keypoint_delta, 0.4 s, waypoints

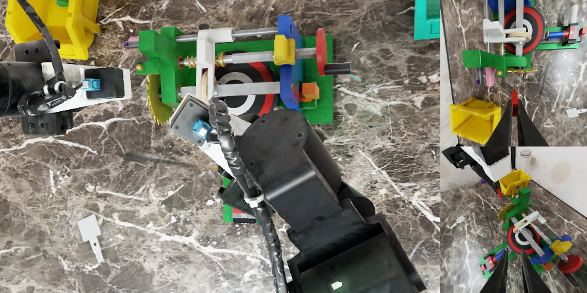R -158 515 56, -67 58 48, 58 0 81, 22. L -333 530 118, 31 93 16, -1 18 -98, 8. Camera 692, -31 95 8, 95 32 0

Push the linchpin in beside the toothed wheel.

R500500500497500496502500503 L517510500488502499488506484
